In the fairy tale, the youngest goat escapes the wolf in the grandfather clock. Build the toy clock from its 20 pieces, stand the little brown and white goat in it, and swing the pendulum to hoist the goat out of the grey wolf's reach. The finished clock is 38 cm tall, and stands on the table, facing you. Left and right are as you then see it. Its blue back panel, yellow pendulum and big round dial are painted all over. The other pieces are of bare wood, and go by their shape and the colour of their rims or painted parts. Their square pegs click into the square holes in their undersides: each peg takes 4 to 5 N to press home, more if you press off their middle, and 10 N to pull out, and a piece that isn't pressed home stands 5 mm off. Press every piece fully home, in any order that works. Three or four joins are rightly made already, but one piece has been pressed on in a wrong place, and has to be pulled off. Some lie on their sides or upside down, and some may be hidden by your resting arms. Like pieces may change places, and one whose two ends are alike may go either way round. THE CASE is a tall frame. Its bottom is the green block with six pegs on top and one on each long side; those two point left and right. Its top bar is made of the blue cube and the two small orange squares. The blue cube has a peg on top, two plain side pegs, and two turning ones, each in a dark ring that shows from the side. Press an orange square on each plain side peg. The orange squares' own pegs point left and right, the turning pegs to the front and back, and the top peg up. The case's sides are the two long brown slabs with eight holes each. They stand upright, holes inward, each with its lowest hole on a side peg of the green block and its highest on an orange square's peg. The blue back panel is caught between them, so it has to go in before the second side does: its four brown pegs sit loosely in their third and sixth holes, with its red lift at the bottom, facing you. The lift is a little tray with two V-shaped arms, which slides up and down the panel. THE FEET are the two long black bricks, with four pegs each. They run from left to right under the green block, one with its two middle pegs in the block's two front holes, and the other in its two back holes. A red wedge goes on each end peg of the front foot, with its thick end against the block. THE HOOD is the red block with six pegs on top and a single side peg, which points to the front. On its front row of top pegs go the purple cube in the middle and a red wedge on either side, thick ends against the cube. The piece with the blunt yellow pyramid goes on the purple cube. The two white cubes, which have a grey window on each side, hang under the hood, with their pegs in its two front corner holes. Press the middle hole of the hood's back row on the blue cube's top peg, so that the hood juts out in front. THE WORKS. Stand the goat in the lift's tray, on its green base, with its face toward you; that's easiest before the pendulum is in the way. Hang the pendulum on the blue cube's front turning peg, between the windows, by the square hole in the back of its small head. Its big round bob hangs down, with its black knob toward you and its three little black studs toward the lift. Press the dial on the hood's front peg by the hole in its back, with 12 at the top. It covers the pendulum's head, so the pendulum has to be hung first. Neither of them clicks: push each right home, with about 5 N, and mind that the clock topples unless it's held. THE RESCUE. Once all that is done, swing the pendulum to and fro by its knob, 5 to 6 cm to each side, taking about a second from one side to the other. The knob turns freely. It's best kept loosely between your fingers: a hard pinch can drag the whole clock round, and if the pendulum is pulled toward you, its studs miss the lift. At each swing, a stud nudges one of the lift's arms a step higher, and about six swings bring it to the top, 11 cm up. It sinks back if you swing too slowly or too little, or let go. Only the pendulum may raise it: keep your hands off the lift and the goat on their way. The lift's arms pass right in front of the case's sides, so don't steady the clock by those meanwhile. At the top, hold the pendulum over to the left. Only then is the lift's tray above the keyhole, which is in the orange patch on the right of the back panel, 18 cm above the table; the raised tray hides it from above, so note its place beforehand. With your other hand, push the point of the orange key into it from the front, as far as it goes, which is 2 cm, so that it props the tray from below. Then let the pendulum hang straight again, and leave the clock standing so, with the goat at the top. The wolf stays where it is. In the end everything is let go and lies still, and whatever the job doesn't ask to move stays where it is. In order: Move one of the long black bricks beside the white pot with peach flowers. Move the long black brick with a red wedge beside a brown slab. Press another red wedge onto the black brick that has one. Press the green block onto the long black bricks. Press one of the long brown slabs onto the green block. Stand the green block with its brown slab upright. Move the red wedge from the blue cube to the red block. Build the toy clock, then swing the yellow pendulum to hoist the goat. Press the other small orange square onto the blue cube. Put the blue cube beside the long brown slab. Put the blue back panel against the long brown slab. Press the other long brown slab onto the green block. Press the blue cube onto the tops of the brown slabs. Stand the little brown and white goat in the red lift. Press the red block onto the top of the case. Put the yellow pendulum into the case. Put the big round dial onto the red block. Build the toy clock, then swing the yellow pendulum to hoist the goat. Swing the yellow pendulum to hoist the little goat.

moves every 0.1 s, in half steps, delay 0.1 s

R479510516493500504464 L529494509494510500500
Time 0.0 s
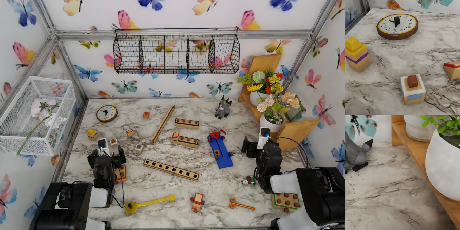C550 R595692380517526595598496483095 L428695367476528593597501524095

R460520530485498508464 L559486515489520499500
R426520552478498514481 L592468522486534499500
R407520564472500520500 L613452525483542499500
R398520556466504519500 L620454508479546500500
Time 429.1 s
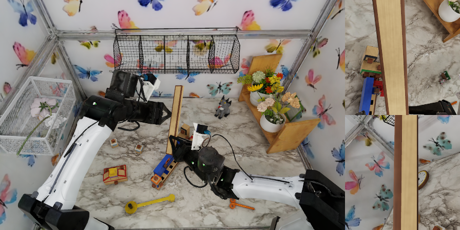C550 R499656357441506581561569539016 L492632362562564546577459452053

R500504500 L500528503489494502500
R500504500 L503522503490496501500
R500504500 L497510500491496502500
R500504500 L493498495491496502500
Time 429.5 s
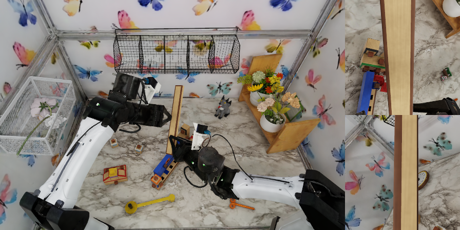C550 R499656357441506581561569539016 L492634361561565544578458453053

L493498495491496502500
L493500495491496502500
L497510497491496502500
L497514497489496502500
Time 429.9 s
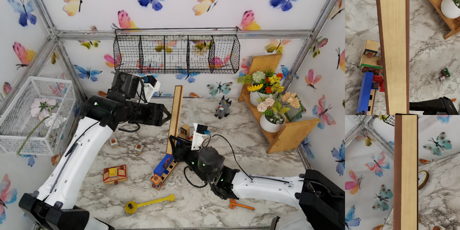C550 R499656357441506581561569539016 L491632361562565545578458453053

L497514500491496502500
L496514498491496502500
L497512500491496502500
L497514500491496502500
L497512500491496502500
L497512500491496502500
L497512500491496502500
L497512500491496502500
L497512500491496502500
L496512501491496502500
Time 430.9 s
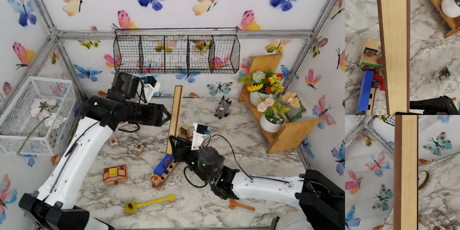C550 R499656357441506581561569539016 L491633361561565544578458454053

L496508501493498501500
L497504500
hold
hold
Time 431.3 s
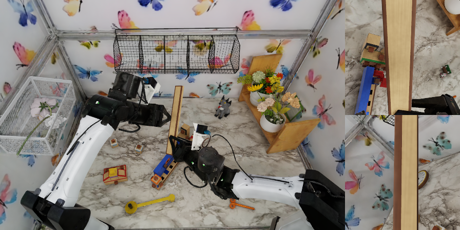C550 R499656357441506581561569539016 L491634361560567543579458456053

hold
L507504505
L512512508
L520522517
L524532524
L531542526
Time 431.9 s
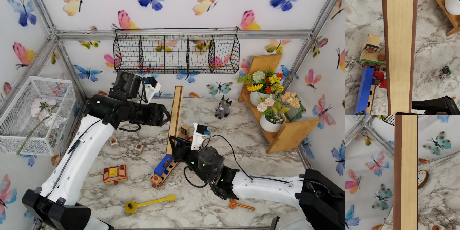C550 R499656357441507581561569539016 L492635362560567543579457456053

L534546529
L535542528
L535538528
L531532523
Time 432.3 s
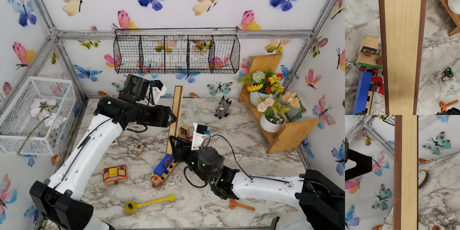C550 R499656357441507581561569539016 L496641365560568541579457456053

L528530523
L520524520
L516522515
L512518511
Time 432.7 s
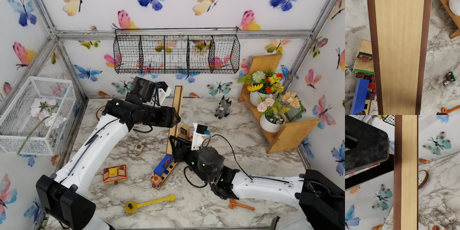C550 R499656357441507581561569539016 L500644367561568542579457456053

L508514506
L505516506
L504516507
L504516507
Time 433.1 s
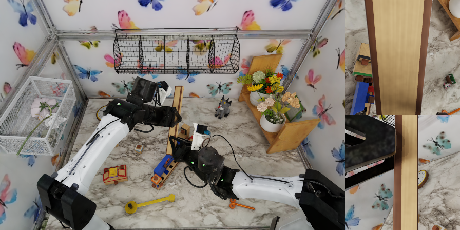C550 R499656357441507581561569539016 L500644368561567543579457456053

L504516507
L502514506
L504512504
L503512503
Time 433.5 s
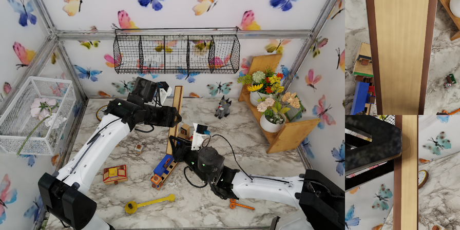C550 R499656357441507581561569539016 L501645368561567542579457456053

L503512503
L503512503
L503512503
L503512503
L503510503
L503508503
L503508503
L501508501
L501508501
L503508503
L501508501
L501508501
L501508501
L501508501
L504510502
L506510500500502503500
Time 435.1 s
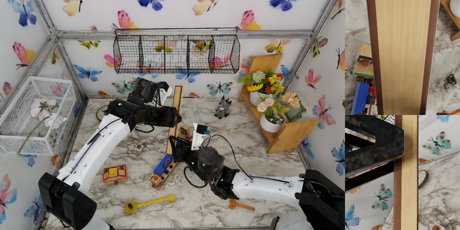C550 R499656357441507581561569539016 L501646368560567543579457456053

L507506499
L507504499
L504502499
hold
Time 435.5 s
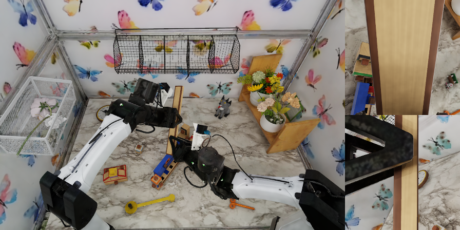C550 R499656357441507581561569539016 L501647368560568542579457456053

hold
hold
L503500500501502499462
L503500500501502499462
L501500499500502500480
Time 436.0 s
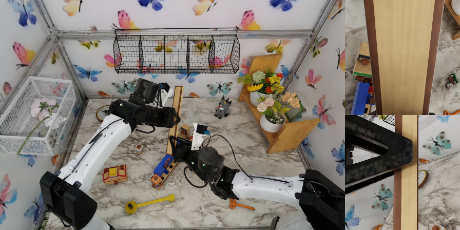C550 R499656357441507580561569539016 L501647368560568542579457456034

L500500500500500500486
L500500500500500500486
L500500500500500500486
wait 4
R500500500500500500519
R500498500500500500519
R500500500500500500517
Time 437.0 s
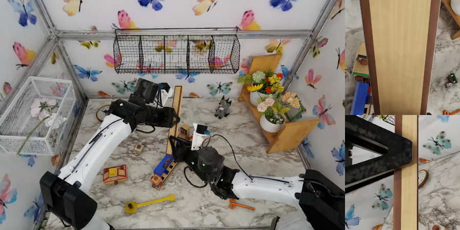C550 R499656357441507580561569539025 L501647368560568542579457456031

hold
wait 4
R517508480
R532514461
R546514446
